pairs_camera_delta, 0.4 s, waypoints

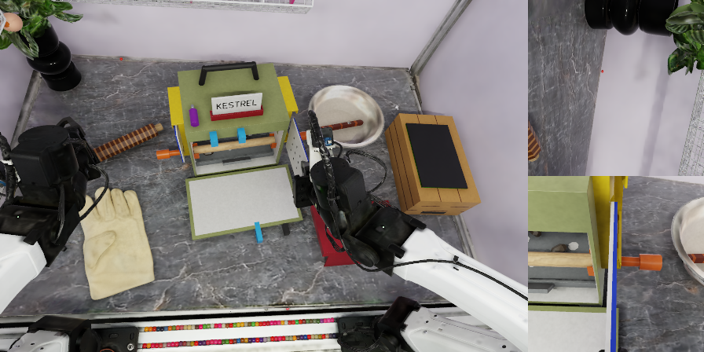R 86 -20 648, -23 -51 83, 97 -17 17, 4. L -360 -80 599, -35 -62 70, -7 -73 -68, 41. Camera 734, 9 -44 -89

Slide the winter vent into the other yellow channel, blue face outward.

R: position x=-2 y=-6 z=-7 rotation rx=+0.7 ry=-0.4 rz=+0.7 grip=-4 | L: position x=+0 y=+0 z=+0 rotation rx=-0.1 ry=+0.0 rz=-0.1 grip=-1
